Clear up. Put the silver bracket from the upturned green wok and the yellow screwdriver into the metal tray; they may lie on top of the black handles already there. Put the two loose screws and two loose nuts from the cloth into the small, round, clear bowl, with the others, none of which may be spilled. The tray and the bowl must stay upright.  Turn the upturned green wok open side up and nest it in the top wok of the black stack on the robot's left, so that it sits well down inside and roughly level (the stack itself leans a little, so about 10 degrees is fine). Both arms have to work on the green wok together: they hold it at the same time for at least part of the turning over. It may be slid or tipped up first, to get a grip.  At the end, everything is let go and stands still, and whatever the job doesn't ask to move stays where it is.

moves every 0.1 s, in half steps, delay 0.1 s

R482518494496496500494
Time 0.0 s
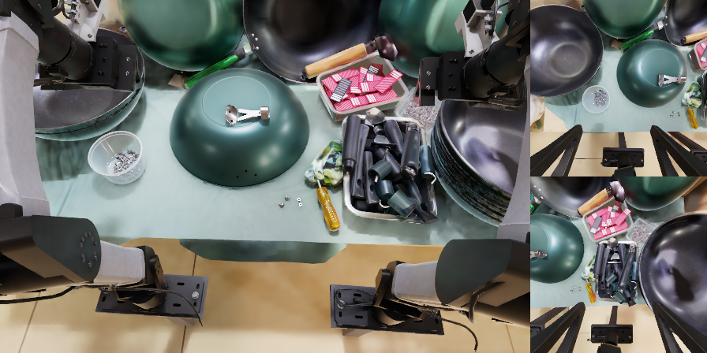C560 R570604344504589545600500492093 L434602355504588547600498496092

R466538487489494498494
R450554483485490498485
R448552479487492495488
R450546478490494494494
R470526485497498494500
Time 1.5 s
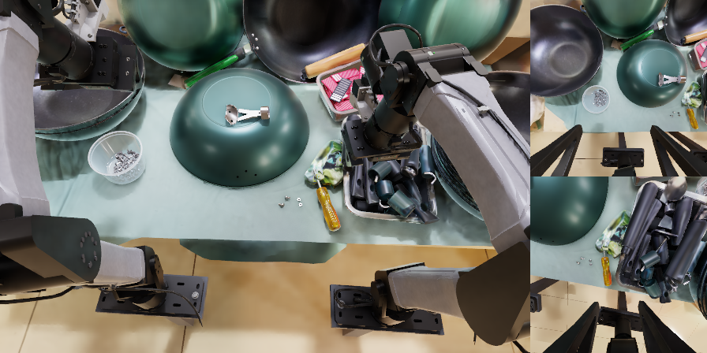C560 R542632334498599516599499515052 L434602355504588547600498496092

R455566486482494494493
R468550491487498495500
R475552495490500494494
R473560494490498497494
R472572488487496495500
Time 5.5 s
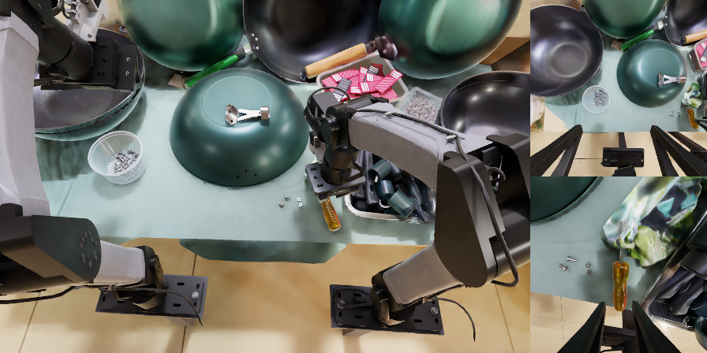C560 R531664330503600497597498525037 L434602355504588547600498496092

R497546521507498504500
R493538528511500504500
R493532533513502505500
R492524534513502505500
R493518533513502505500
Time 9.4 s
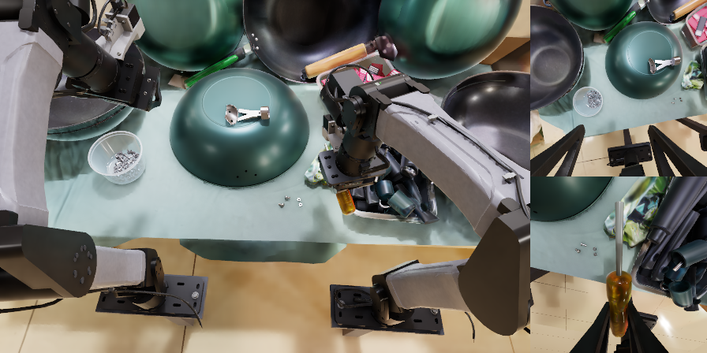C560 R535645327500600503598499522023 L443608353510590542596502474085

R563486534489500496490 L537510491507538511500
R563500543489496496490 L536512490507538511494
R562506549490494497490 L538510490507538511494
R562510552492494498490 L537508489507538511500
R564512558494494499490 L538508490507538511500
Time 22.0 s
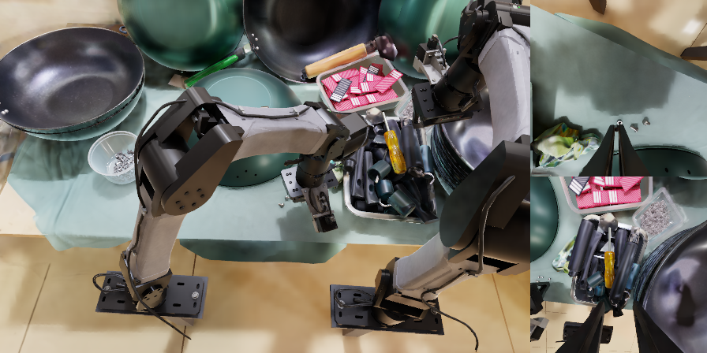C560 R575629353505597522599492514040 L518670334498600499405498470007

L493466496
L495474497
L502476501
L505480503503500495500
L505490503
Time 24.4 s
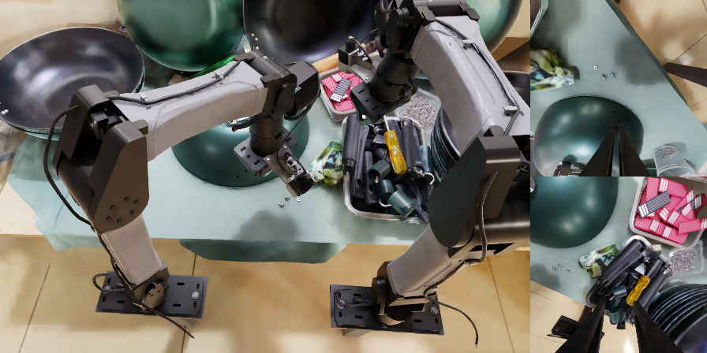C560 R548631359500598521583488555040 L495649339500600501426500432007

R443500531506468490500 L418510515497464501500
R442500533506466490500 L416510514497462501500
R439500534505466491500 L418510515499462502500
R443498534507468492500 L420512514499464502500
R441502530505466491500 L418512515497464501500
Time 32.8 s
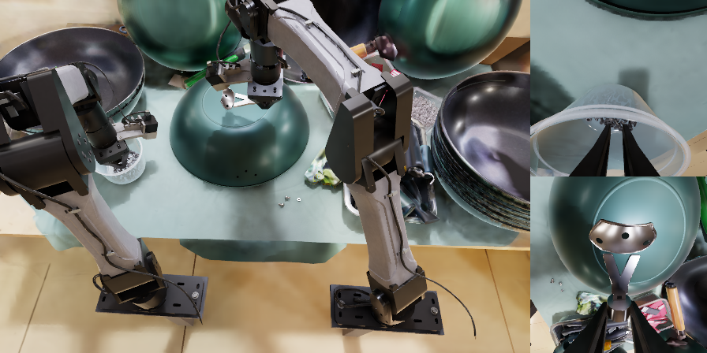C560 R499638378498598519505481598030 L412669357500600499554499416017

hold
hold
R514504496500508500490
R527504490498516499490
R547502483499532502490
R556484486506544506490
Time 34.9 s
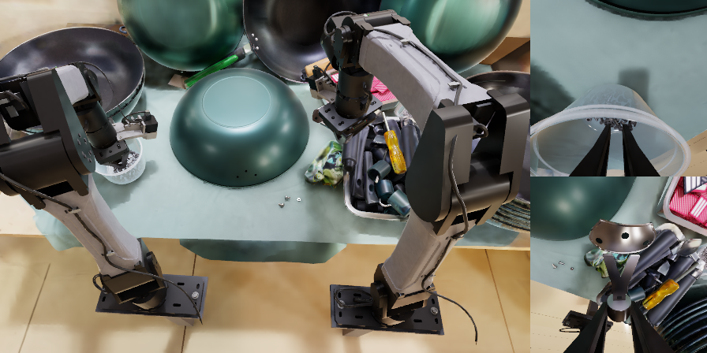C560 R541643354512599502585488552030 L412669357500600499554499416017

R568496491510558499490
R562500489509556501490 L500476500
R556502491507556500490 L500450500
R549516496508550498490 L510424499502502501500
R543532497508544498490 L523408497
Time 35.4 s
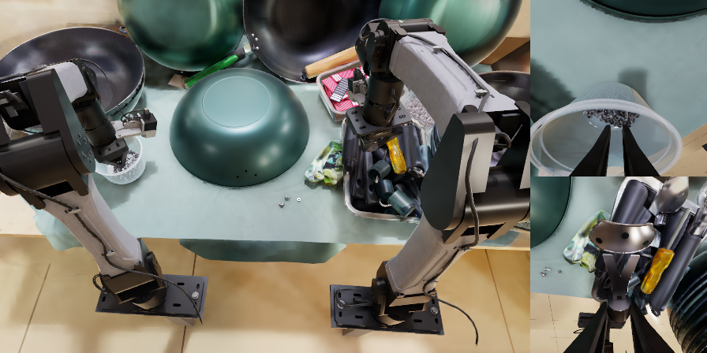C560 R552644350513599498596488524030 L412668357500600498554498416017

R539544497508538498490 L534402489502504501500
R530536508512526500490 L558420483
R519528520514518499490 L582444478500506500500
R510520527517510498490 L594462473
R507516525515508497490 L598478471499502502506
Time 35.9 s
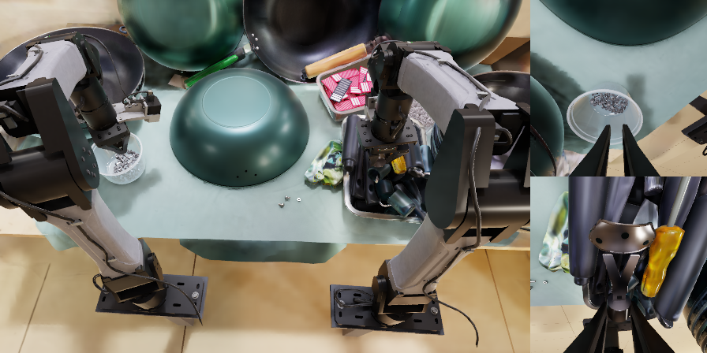C560 R557652346513599492599488506030 L420653358500600500551500414017

R508514523514506499490 L595490467497500501506
R508510523513506498490 L595494467
R507508520513506498490 L590494471500498500500
R508510518510506499490 L589494473
R508510518510506499490 L589494473
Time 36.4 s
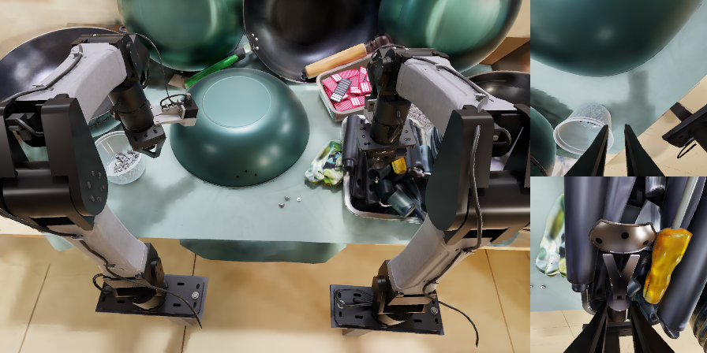C560 R557654346513599494599488505030 L439652354499600498547498412023

R508510518508506498490 L561494478
R508510518508506498515 L561496478502494501500
R507510516507506500515 L567496476502496501500
R507510516507506500513 L585496473
R508506514505506499500 L592494472504500500506
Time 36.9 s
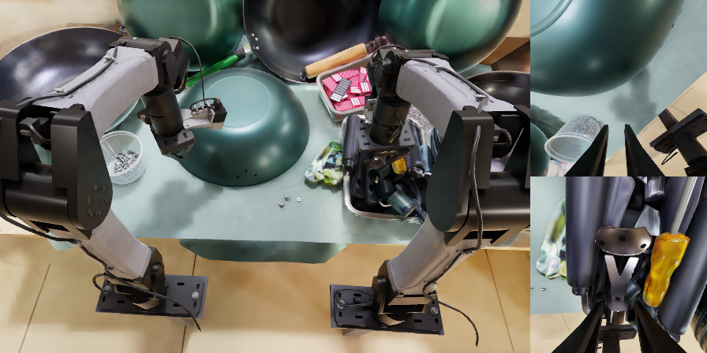C560 R557655347513599496599487504044 L454652351499600498546499411023

R507504511505506499500 L588496472504498500506
R507504508 L586494476
R504488505 L586494478
R502472501 L588494484504496500500
R502458501 L592496489
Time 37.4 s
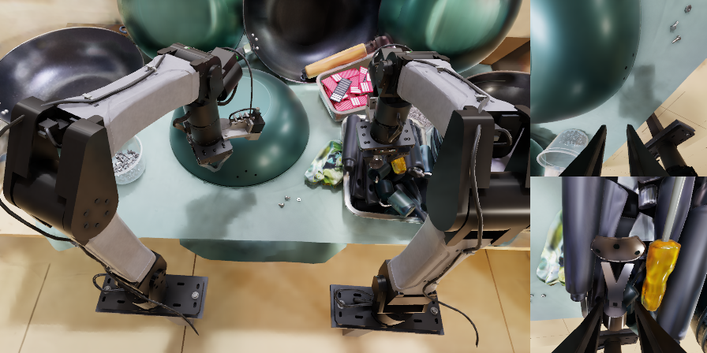C560 R558656349513599499599487501044 L470652346498600498543499410028

R501458498 L565498496
R503452490 L564500493
R505448480497498498500 L570498492502496501500
R507436481 L589498489
R507444481 L568500491
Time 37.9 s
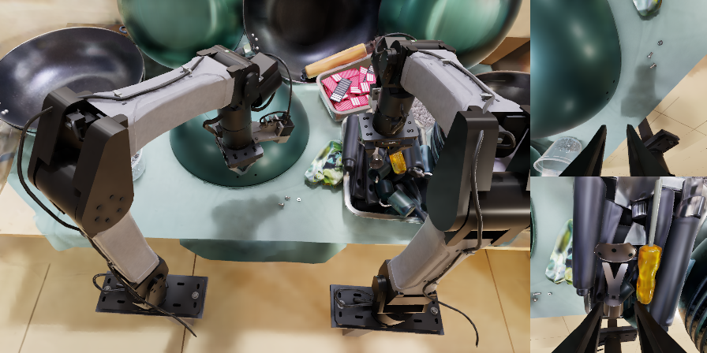C560 R558651351513599501599487501044 L484651343498600499543500410028

R510434478508498498500 L563500490502498501505
R516426472514498496500 L569500489502498501505
R521412468521496496500 L588498488
R516432472514496496500 L568500486
R516436472512494495500 L563510488503500499500
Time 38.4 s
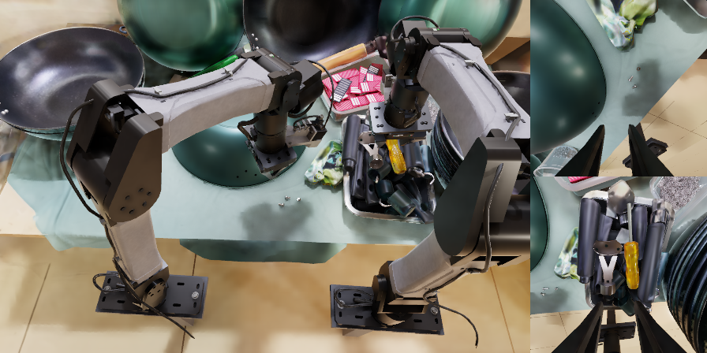C560 R560641350514599509599486497044 L499651341498600499541500409033

R517436475512494495500 L565518487
R519424474517494494500 L584524486502502501500
R515432478516494496500 L577548487
R507450483509492496500 L557568494
R503474488502492497500 L539576500
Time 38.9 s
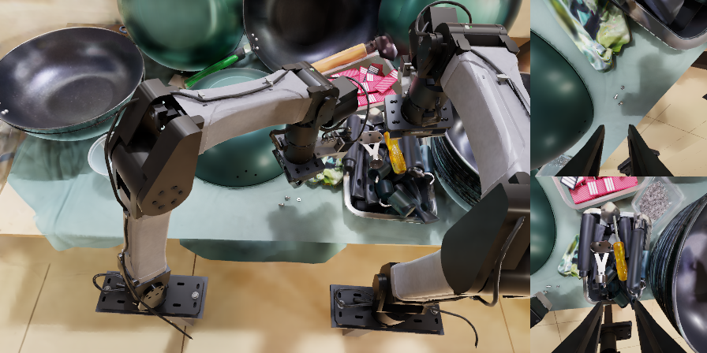C560 R564631347516596521599485495044 L512655338497600498539500408033

R501484491497492498500 L530564504505500496500
R501484491498494499500 L527562502506502494500
R501484491498494499500 L524556502506502494500
R500486493 L521556500506502494500
R499490495 L520552502505502496500
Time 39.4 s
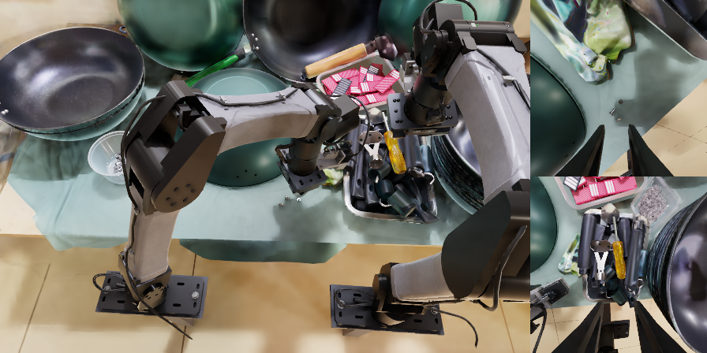C560 R564629346516596522599484497044 L514666337496600498540500408033

R499494497 L518546501505502496500
R498496499 L521540500505502496500
L517536498505502496500
L515536497505502496500
L514536496
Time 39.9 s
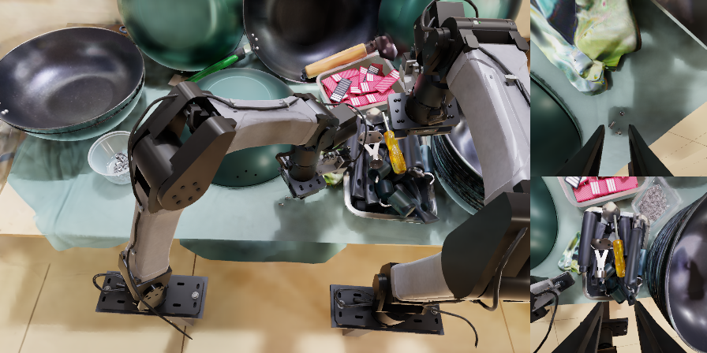C560 R564628345516596521599484498044 L515671338497600499540500408033

L514536499
L514530499
L514524496
L512518495
L512518495
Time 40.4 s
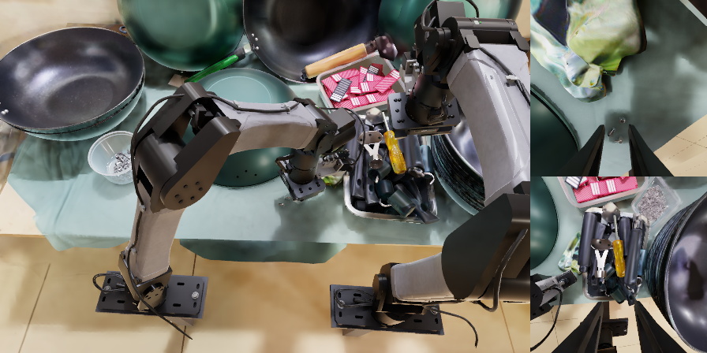C560 R564628345516596521599484498044 L515674338498600499540500408033

L510518494
L510518494
L509514496
L506510501
L502504504
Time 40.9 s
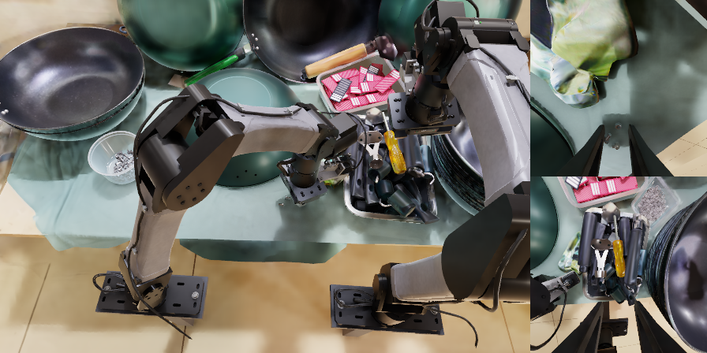C560 R564628345516596521599484498044 L516676337498600500539500408033

hold
hold
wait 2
L495498497
L492498493
L492502493
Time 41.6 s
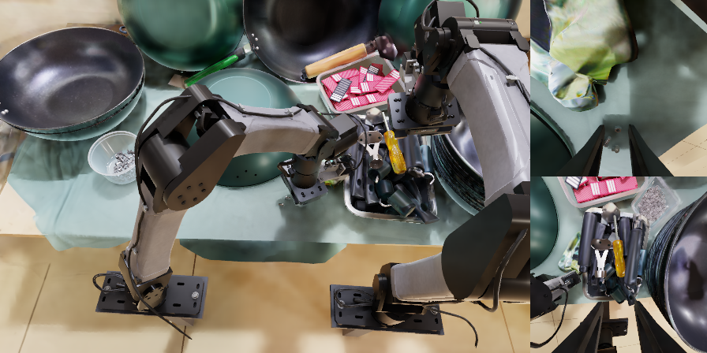C560 R564628345516596521599484498044 L517677337499600500539500408033

L496504495
L496504495500502500473
L496504495500502500473
L494502499501500503487
L491502504
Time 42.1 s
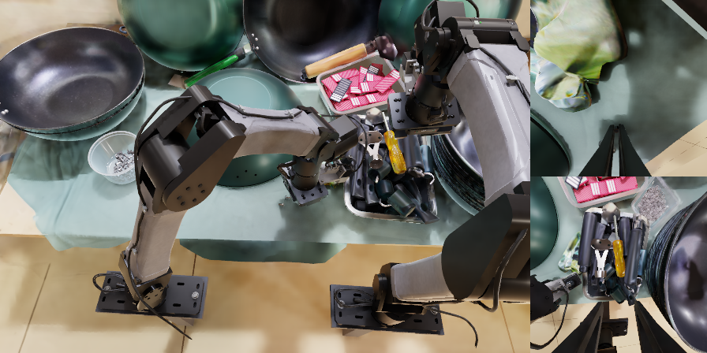C560 R564628345516596521599484498044 L517677336500600499538499408007

L491502504
L491502504
L491480504
L491456504
L491434504
L493412505
L498420508
L494436506
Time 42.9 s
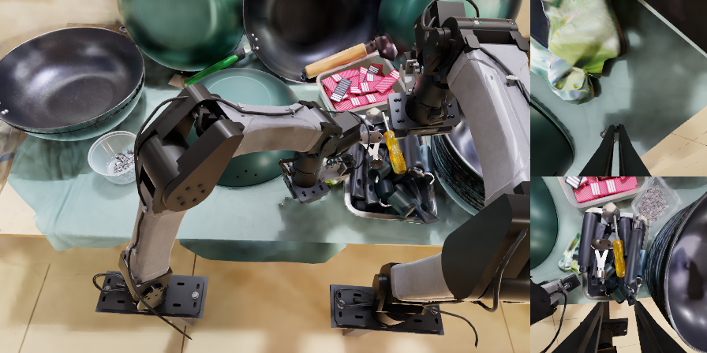C560 R564628345516596521599484498044 L517673336498600497539499408007

L491450504
L493456505
L496456507506500497500
L498456508507500495500
L499460509506500494500
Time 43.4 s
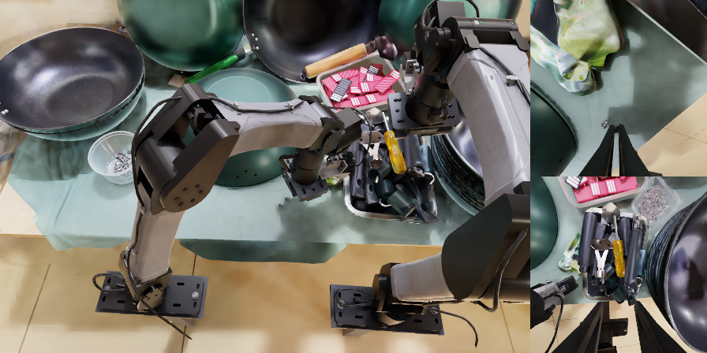C560 R564628345516596521599484498044 L516670335496600497539499408007

L502472508505500496500
L501490503
hold
L498506499
L498506499
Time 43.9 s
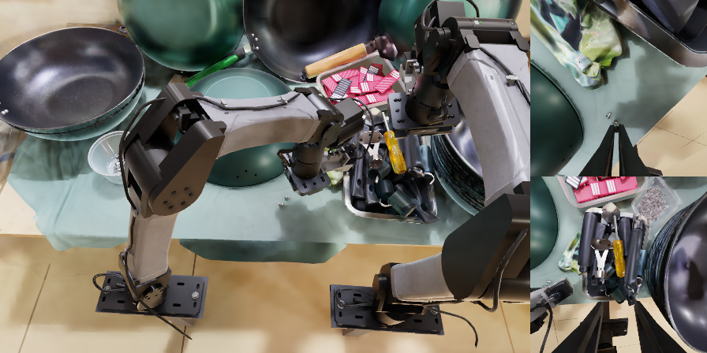C560 R564628345516596521599484498044 L517665336499600500539501408007

L498506499
L498506499
L498506499
L498506499
L498506499
L498506499
L498506499
L498506499
L500504500
L500504500
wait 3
L500478500
L497452501
L471420506500496500500
L445392515501494498500
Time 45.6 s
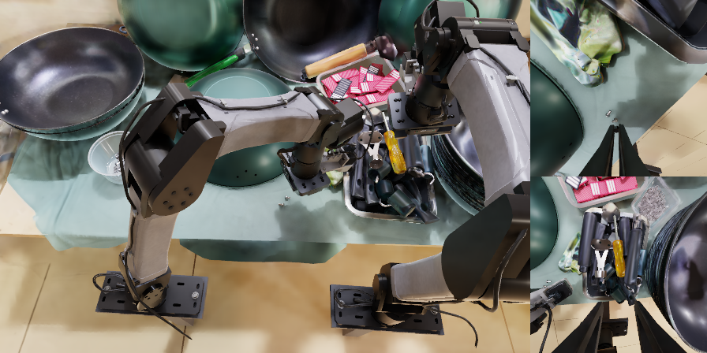C560 R564628345516596521599484498044 L516664336498600499539500408007

L418404517501492498500
L405424517501492498500
L402454513
L427480499
L430490501496502502500
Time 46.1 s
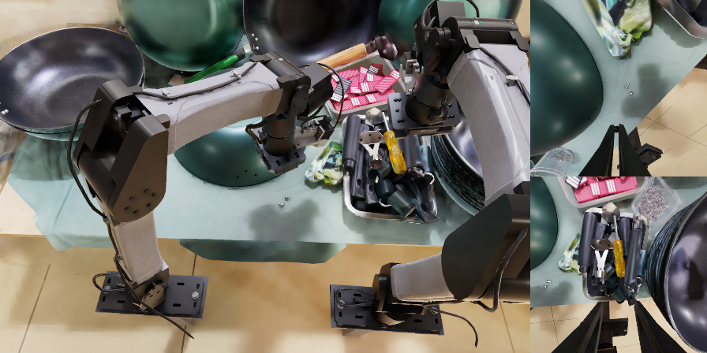C560 R564628345516596521599484498044 L502652341499600501545501411007

L428488505499502502500
L412486509500498500500
L436482511
L438482511
L432486509502502497500
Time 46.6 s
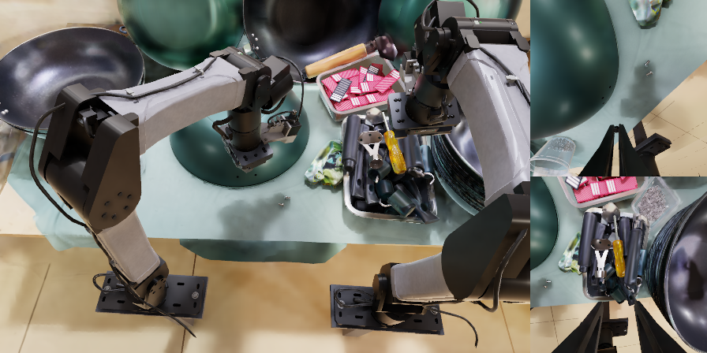C560 R564628345516596521599484498044 L488652343498600498549500413008

L415488511
L436486511
L442486513504504498500
L437490512502504497500
L420490514502500497500
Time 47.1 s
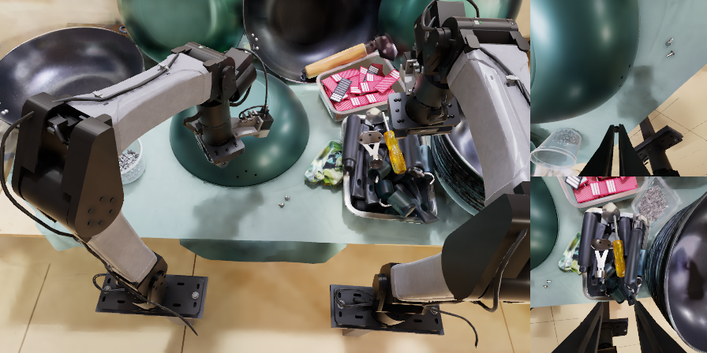C560 R564628345516596521599484498044 L474651345498600498550499413008

L438488511
L443486511504504498500
L438488511504506498500
L420490514504502498500
L439490509
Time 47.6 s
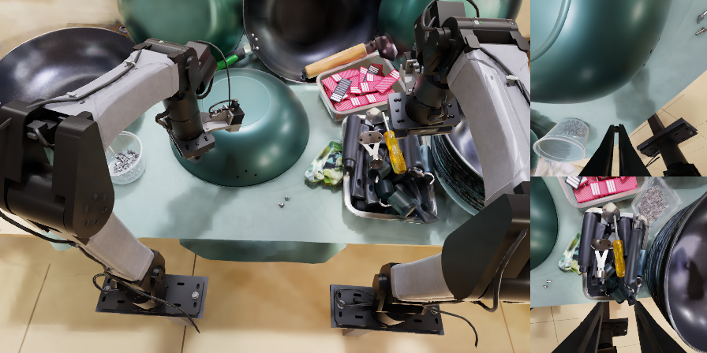C560 R564628345516596521599484498044 L459651349498600498554499416008

L442490508504504498500
L438490511504506498500
L420490514504502498500
L442490513
L445490515504506498500
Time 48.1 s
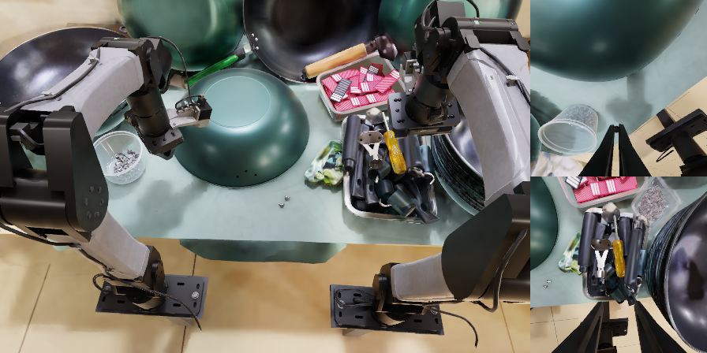C560 R564628345516596521599484498044 L445651351498600498557499418008

L440490521504506498500
L420490526503502499500
L439490525
L444494525503504499500
L438496524
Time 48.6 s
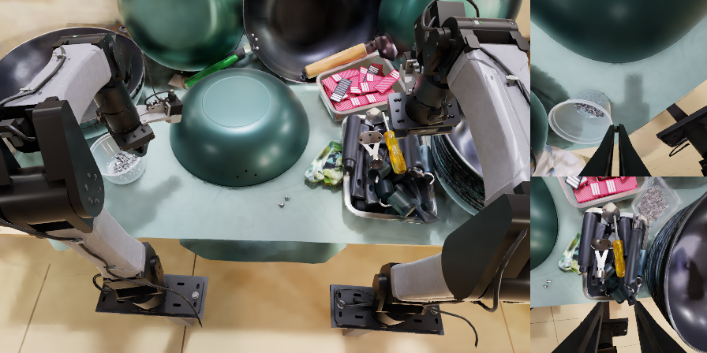C560 R564628345516596521599484498044 L430651352499600498559499419008

L418498529503502499500
L438496524
L447516525503502499500
L451534525
L445548528503502499500
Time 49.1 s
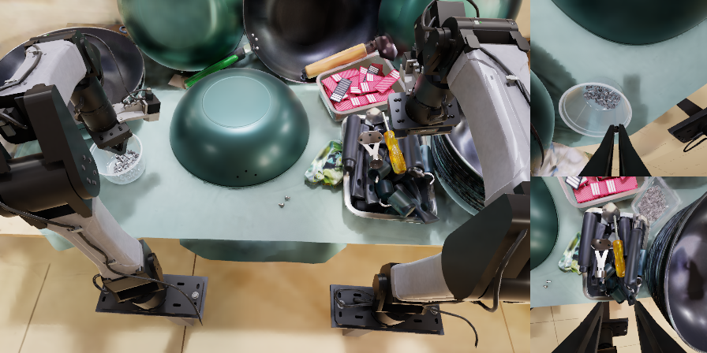C560 R564628345516596521599484498044 L418652355499600497560499420008

L456540523
L476542518
L493542512503502499500
L496548507
L496546507
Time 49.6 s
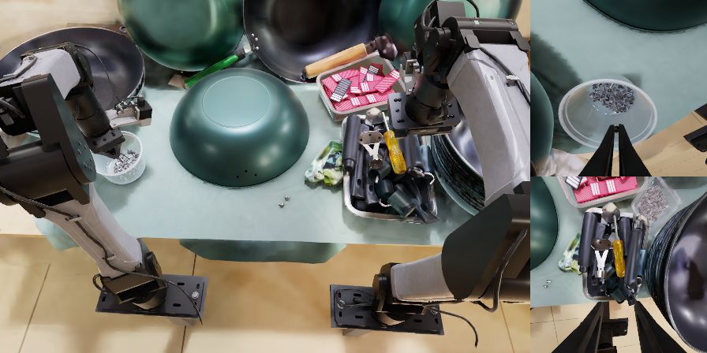C560 R564628345516596521599484498044 L412659357499600498561500420007

L497538510
L497532510
L498528508
L497528505
L498530503
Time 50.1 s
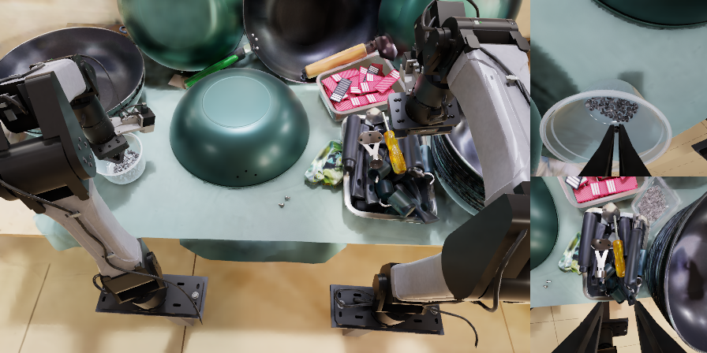C560 R564628345516596522599484498044 L412665357499600499561500420007

L498530503
L498524503
L498516503501498498510
L499510502501498498510
L499510502499498497507
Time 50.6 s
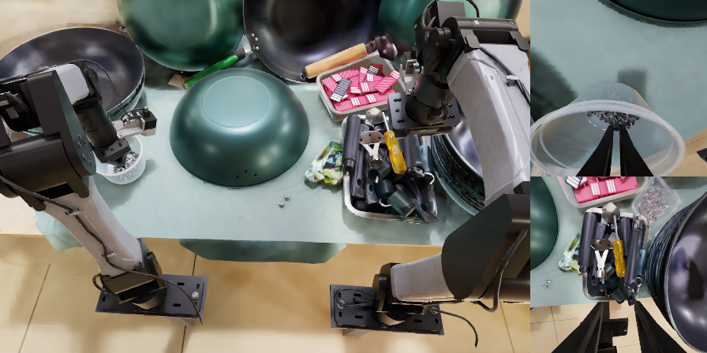C560 R564628345516596522599484498044 L412668357498600499561500420013

L499508502
L499506502
L499506502
L501504503
hold
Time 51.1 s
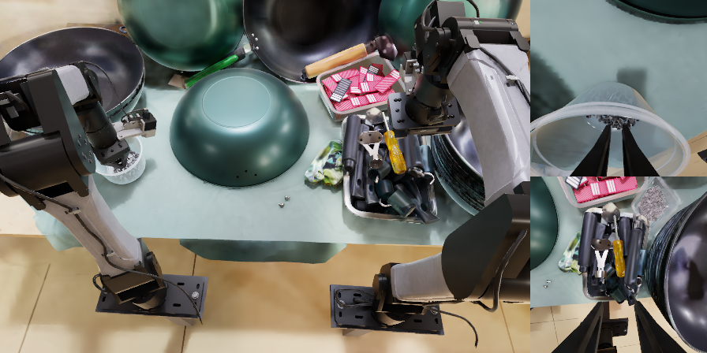C560 R564628345516596522599484498044 L412669357499600498561500421017

hold
L502498504
L502498504
L502498504
L501498503
hold
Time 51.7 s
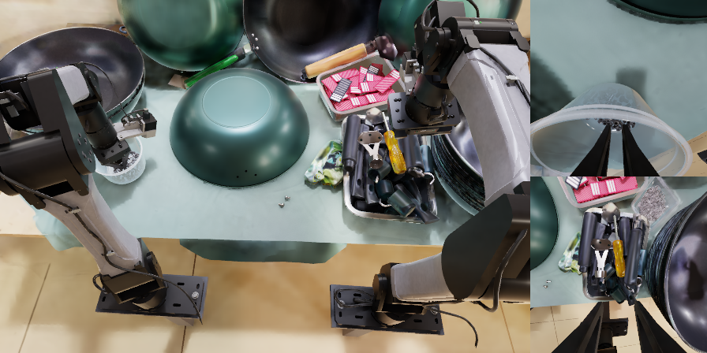C560 R564628345516596522599484498044 L412670357499600498561499421017

hold
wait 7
L499474502502502501500
L499450502
L517414494500506500500
L539386481497508498500
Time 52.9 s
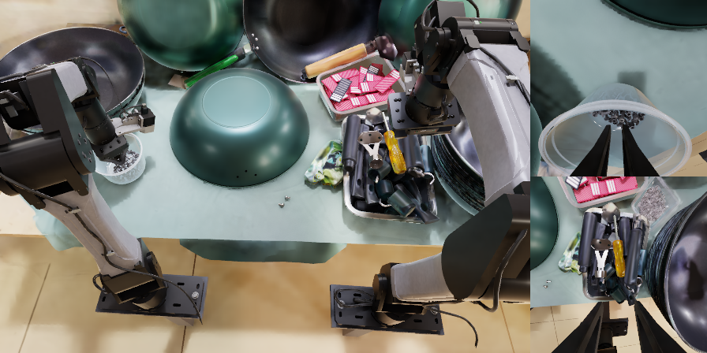C560 R564628345516596522599484498044 L411668359499600500561501421017

L570400467494512499505
L594424457494512499505
L606456448490512497500
L602478448490506497500
L598492446489504498500
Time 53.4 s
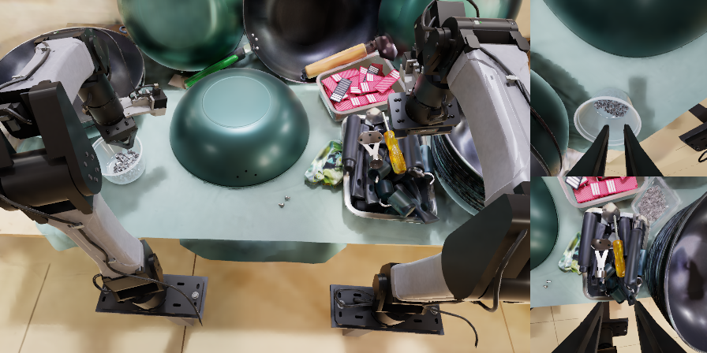C560 R564628345516596522599484498044 L423652360498600503554504416021

L600496447491502499500
L598496450493502500500
L595494451496500500500
L590494453496500500500
L588496452495500501506
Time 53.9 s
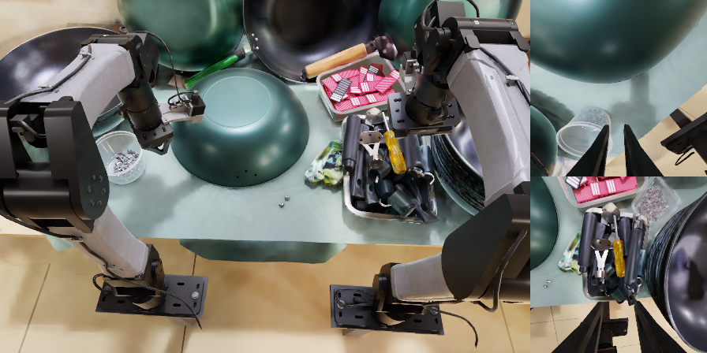C560 R564628345516596522599484498044 L441652356499600501549502413021

L589496454495500501506
L588498452495500501500
L584496451495500501500
L583496453
L582496455495500501500
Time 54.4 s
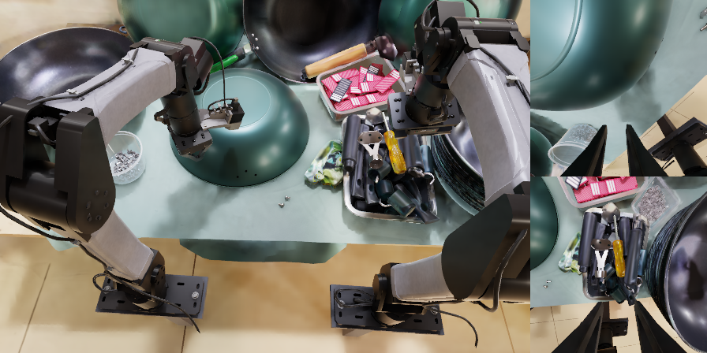C560 R564628345516596522599484498044 L462652351500600501544501410027

L582496457
L584496463496500502500
L585498468496500502500
L585500468495500504506
L583500469495500504506
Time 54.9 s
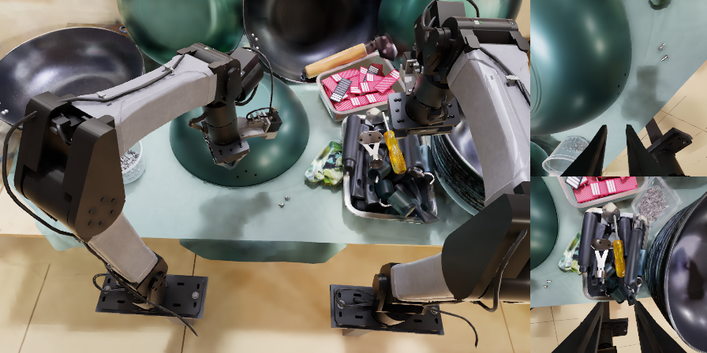C560 R564628345516596522599484498044 L480651346500600502540501408028

L583500469495500504500
L581504468495502504500
L579506467495502504500
L579508467497502505500
L566530469497502505500
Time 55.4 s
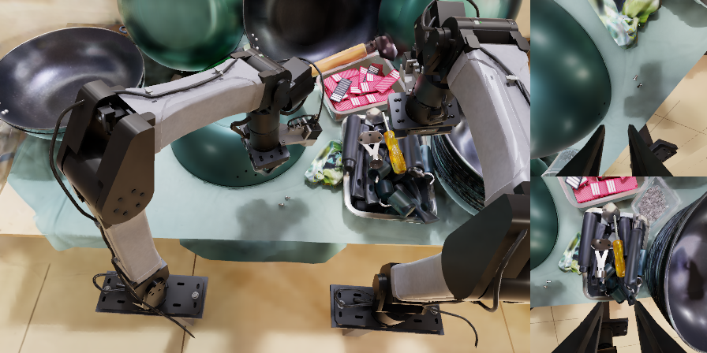C560 R564628345516596522599484498044 L499652343501600501536501407032

L554552474497502505500
L542564480497502505500
L530550487
L518550489
L506550490
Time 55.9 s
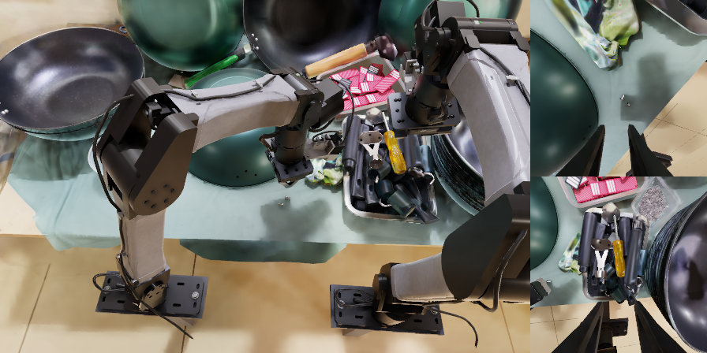C560 R564628345516596522599484498044 L509659340499600500534500406032

L500554488501502503500
L500552488
L502544489
L503538490
L502534489
